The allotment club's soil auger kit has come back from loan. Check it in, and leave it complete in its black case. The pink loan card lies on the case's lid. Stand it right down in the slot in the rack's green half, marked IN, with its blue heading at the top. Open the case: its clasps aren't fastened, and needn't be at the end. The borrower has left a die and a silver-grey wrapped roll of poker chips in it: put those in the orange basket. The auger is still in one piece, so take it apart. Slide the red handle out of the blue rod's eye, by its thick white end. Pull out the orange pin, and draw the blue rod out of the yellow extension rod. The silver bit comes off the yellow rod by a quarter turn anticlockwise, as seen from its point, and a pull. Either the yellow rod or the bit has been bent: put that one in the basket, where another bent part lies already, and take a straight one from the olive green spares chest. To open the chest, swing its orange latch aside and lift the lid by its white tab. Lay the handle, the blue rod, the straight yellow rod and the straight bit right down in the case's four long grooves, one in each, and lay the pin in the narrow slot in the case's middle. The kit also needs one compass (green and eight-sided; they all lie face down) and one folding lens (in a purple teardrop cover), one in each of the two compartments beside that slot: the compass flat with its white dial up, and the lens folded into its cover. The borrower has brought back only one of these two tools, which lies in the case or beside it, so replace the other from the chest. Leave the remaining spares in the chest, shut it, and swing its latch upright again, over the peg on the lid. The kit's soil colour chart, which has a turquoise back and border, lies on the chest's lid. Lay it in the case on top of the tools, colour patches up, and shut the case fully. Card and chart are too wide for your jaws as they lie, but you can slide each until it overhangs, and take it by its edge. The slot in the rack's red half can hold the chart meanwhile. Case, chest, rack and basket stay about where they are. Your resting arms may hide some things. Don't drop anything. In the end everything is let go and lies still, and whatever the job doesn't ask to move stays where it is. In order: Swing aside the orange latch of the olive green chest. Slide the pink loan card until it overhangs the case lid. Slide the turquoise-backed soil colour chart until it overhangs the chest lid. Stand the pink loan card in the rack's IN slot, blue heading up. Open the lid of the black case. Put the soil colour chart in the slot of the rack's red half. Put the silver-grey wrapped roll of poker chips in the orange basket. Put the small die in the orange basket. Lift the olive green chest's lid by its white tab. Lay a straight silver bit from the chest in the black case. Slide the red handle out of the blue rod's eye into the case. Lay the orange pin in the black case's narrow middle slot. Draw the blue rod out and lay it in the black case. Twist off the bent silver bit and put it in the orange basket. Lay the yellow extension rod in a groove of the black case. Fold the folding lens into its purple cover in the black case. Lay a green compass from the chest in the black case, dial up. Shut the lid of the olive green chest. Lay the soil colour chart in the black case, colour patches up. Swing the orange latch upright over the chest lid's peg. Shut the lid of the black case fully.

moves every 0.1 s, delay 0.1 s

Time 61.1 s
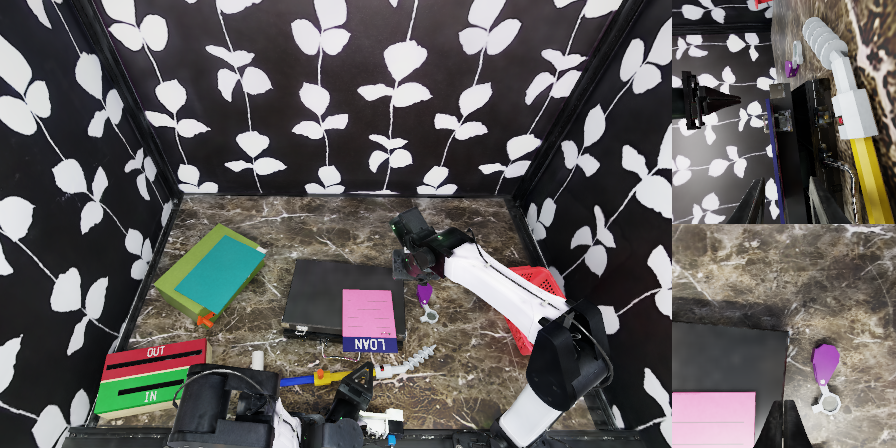C550 R543684370500590543600501499000 L517698315549519585487598486033

L513481508501498488500
L509482508500496487500
L508482508500496487500
L508483508500496487500
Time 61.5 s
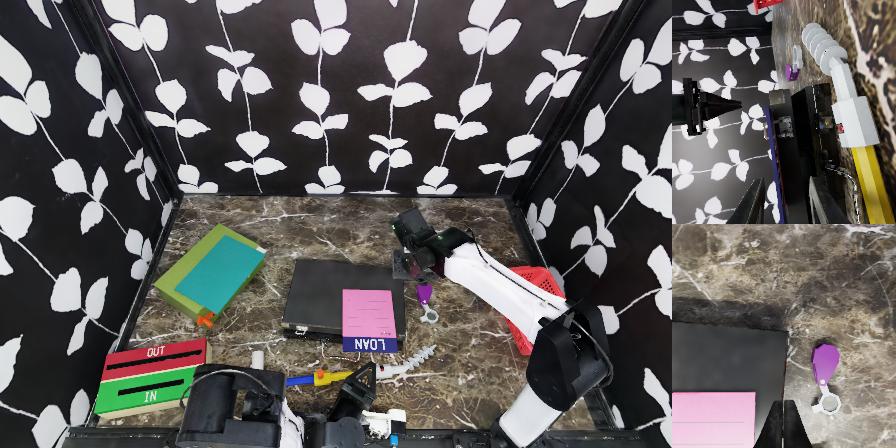C550 R543684370500590543600501499000 L518698316550518585486598487033

L508482508500496487500
L508482508500496487500
L508482508500496487500
L508482508500496487500
L507483506500496488500
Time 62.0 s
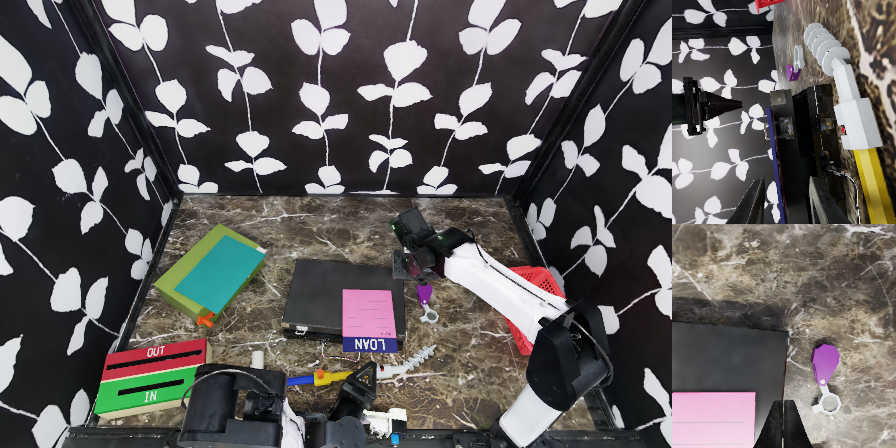C550 R543684370500590543600501499000 L519697317549517585488598487033

L504486504500497490500
L501490502500498493500
L500494502500499495500
L500497501
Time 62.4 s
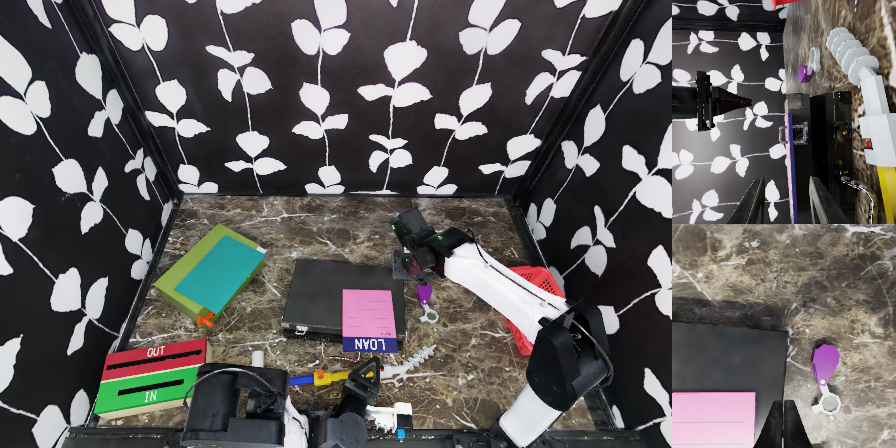C550 R543684370500590543600501499000 L520694317549514586495599487033

hold
hold
hold
hold
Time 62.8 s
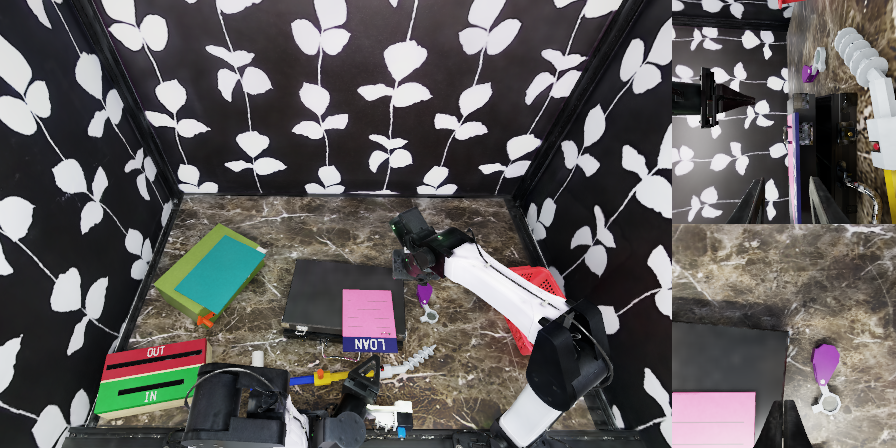C550 R543684370500590543600501499000 L520693318549512586498599487033

L505505506500501501500
L511508513501503500500
L514509519
L516506518501504500500
L515500511501504500500
